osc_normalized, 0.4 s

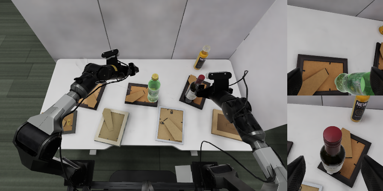R 345 -265 262, 75 9 -66, 11 -99 -1, 69. L 422 82 250, 54 -39 -75, -6 -90 42, 84. Camera 3 -5 848, 44 2 -90, 3 -100 -1

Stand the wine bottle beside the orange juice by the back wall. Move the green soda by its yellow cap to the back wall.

[-0.004, 0.004, -0.001, -0.001, -0.004, 0.000, -0.43, -0.148, -0.213, 0.112, 0.087, -0.205, -0.243, -0.62]
